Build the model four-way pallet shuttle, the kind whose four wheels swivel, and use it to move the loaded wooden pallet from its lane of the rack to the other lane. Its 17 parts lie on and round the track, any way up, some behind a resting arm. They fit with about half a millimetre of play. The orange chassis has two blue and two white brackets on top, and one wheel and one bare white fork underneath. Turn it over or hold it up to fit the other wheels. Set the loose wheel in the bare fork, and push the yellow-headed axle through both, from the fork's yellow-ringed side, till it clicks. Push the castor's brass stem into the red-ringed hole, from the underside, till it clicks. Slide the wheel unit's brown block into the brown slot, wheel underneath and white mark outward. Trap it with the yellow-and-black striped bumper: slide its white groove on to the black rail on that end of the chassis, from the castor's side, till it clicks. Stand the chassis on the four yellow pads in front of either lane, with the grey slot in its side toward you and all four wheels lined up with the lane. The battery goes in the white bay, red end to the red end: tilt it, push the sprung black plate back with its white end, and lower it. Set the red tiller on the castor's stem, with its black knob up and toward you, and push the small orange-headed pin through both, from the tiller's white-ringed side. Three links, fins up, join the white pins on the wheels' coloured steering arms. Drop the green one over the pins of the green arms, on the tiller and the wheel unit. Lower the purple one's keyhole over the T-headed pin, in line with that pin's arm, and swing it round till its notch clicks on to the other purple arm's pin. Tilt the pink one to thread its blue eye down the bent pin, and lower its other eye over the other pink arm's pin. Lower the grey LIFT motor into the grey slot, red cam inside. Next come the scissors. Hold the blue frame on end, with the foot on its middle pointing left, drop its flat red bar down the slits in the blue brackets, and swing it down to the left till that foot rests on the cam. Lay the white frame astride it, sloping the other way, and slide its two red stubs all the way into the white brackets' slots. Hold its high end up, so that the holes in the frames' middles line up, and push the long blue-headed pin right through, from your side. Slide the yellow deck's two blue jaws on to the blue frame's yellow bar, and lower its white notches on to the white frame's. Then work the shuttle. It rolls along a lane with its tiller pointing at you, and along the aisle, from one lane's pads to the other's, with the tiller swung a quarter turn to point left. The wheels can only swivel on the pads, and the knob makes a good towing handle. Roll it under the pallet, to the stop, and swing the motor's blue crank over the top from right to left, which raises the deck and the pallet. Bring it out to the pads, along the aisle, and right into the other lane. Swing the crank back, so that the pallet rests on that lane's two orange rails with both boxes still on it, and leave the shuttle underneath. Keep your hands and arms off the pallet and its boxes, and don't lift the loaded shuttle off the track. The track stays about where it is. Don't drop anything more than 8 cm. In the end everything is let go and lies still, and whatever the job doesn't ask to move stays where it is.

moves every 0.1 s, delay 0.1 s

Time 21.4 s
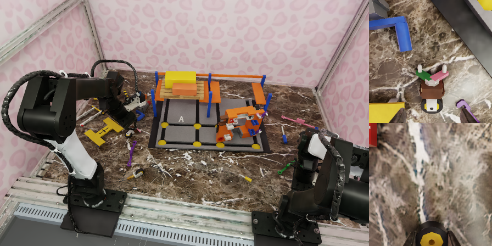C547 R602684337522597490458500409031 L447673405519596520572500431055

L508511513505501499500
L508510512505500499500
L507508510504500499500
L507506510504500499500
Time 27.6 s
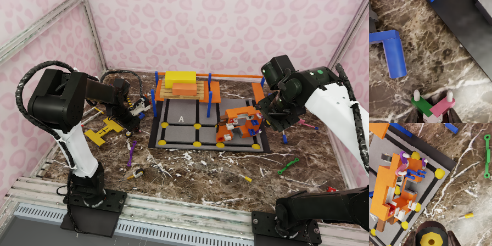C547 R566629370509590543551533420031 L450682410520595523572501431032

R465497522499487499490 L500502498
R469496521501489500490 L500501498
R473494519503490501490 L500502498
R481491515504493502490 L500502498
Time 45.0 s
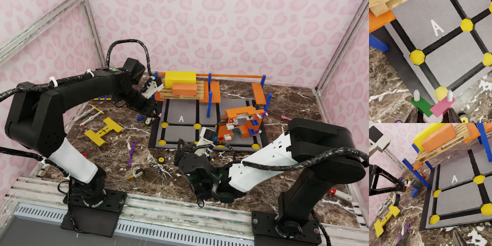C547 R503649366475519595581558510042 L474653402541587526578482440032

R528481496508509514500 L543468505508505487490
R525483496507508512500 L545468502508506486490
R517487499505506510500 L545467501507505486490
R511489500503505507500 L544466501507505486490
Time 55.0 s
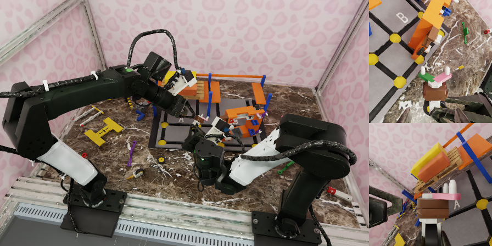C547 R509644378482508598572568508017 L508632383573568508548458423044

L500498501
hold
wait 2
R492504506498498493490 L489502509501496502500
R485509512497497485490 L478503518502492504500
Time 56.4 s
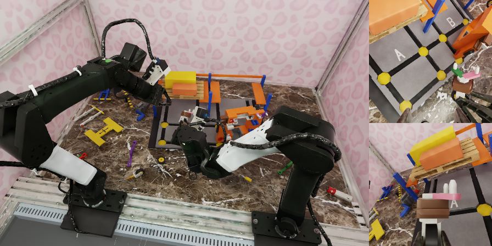C547 R500648387479521596589544510017 L485632398560575528570468436044

R494519506493495483490 L463507507501490510500
R493518509492495482490 L454507509501487511500
R496516506494496485490 L465506506501490509500
R496517505493496485490 L464507503500491509500
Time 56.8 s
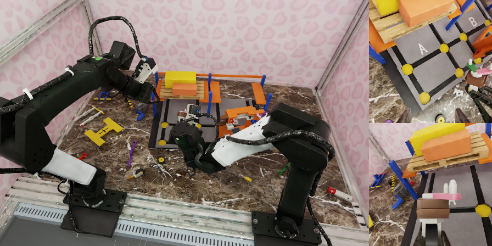C547 R497651390478528594594532512017 L474632401551578536579474444044

R497519504492495484490 L461509501499490510500
R496519507492495483490 L452509502498487512500
R498515505493496486490 L463509499498490510500
R499517504493496486490 L463509496497491510500
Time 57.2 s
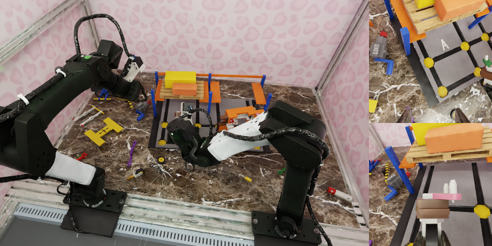C547 R496654392479536591597521515017 L462633403541581541586480453044

R499517504492495485490 L460509494497490510500
R499518507491495483490 L452508493497487511500
R500515504492496486490 L463508493497490510500
R502517503491495486490 L464509489496491510500
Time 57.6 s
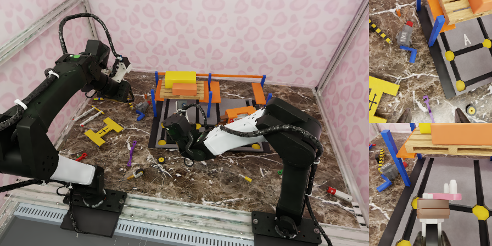C547 R495657395480544588598510518017 L450633403530584545592486463044

R503519503490494484490 L461511487495490511500
R503519504490494484490 L458510486495489511500
R504520505487493481490 L460510483494489510500
R505522503485492479490 L463511482493490510500
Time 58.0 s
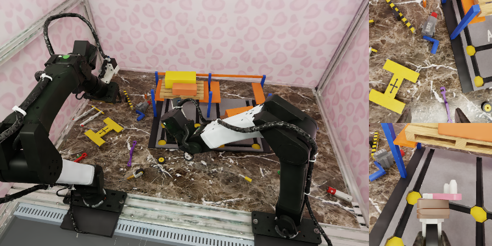C547 R494661397481552583597499523017 L439633401519587546596493473044

R508524502483491478490 L469512482493491509500
R512526500481490477490 L474511483493492508500
R516527496479490476490 L483510486494495506500
R517527494478489477490 L489511490494497504500
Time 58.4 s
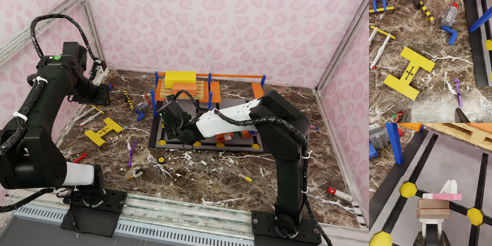C547 R495664400485566574594485532017 L431633397510589545598498482044

R516527491482491481490 L494510493495498503500
R515528489485493485490 L495509494496499503500
R513527488488495488490 L495509495496499502500
R510522491491497491490 L496509495496499502500
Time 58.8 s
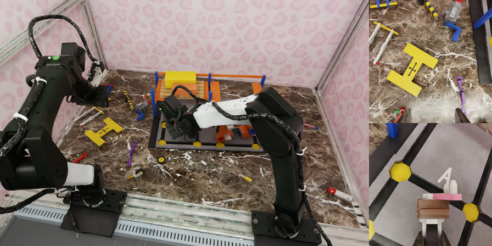C547 R498670400491577563588477542017 L430634396509589544598499482044

R506516493494498494490 L497508496497498502500
R505512496496500496490 L498508496497499501500
R505512497497500497490 L499506497
R505513497497501498490 L500503499
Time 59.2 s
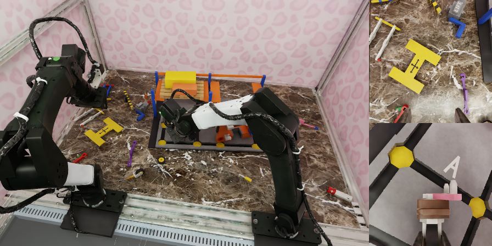C547 R499674399493581559585474546017 L429635395507591542599501483044

R505511498
R504509498
R504507498
R504506498
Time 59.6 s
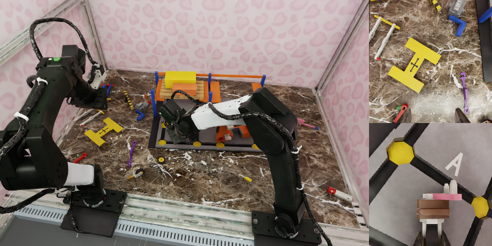C547 R499676399493581558585474546017 L429636395507591541599500483044

R504506498
R504506498
R504505498
R503505498
R503504498
R503503498
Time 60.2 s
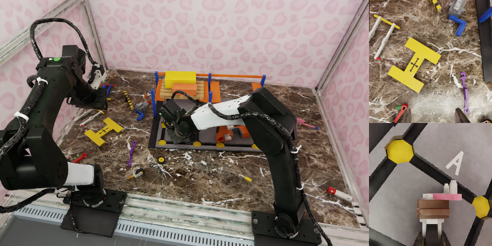C547 R499677399494582557585474546017 L429636395507591541599500483044

R502502498
R502502498
R502502498
R502502498
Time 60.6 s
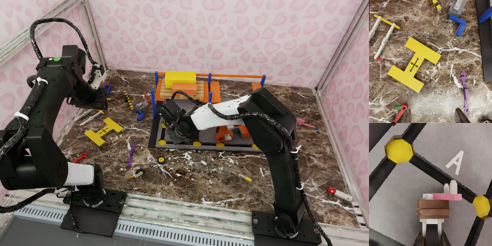C547 R499677399494582557585475546017 L429636395507591541599500483044

R502501498
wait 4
R501502500
R501504500
R501506500
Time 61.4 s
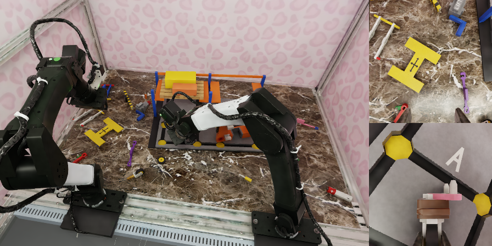C547 R500677398494582557585474546017 L429636395507591541599500483044

R500506501
R499504502
R498501503
R497500503
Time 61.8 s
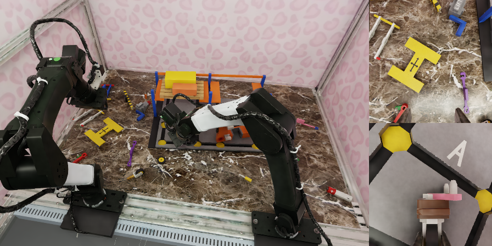C547 R501679397496583556585474546017 L429636395507591541599500484044

R497500503
R497500503
R498500503
R498500503
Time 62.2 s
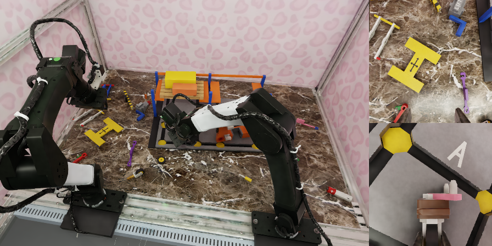C547 R501679398495583556585474546017 L429636395507591541599500484044

R499500502
hold
hold
hold
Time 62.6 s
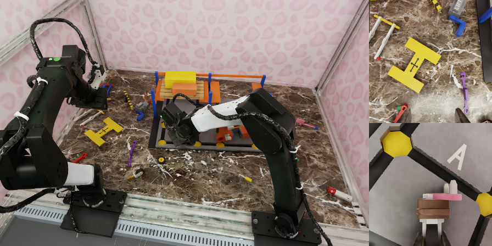C547 R500679398494582557585474545017 L429636395507591541599500484044

hold
R500500500500500499523
R500500500500500499523
R500500500500500499519
hold
R500497500
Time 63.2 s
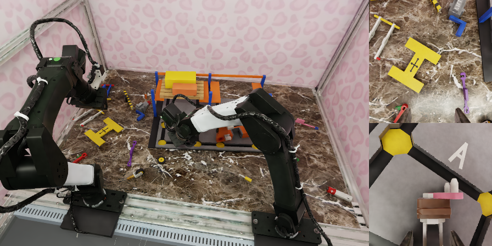C547 R500680398495582556585474546037 L429636395507591541599500484044

R500497500
R500497501
R501497501
R500489494
R499482487500499501500
R500472481
R499461476
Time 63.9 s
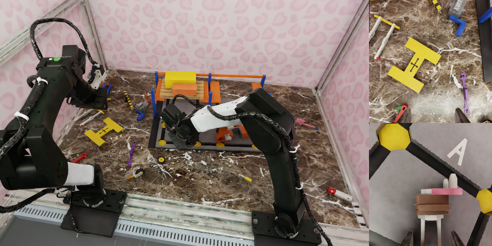C547 R501680397496583556585473546037 L429636395507591541599500484044

R500467480
R503480487
R506493492
R506499494
